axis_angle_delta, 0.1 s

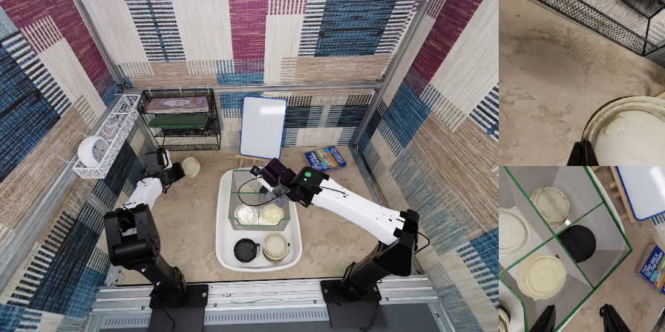R 290 -49 249, 58 11 -81, 69 -60 41, 36. L 458 349 161, 72 -14 -68, 19 -90 39, 3. Camera -138 43 891, 64 0 -77, -3 -100 -2

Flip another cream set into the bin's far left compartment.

right position: 0.4 1.1 1.8; rotation: 0.87 0.33 0.38 8.5; gripper: 3.6
left position: 0.8 -2.8 4.8; rotation: -0.24 -0.97 -0.09 11.8; gripper: 0.0
